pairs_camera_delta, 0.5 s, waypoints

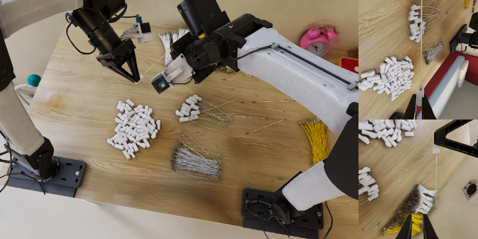R -1 -138 645, -41 -1 91, -57 -78 -26, 17. L -114 -106 656, 52 71 47, 58 12 -81, 9. Camera 704, 0 -41 -91

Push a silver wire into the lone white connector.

R: position x=+172 y=+9 z=+59 rotation rx=-19.2 ry=+21.7 rz=+19.7 grip=+1 | L: position x=+10 y=-30 z=+60 rotation rx=+18.9 ry=-1.2 rz=+28.2 grip=-9
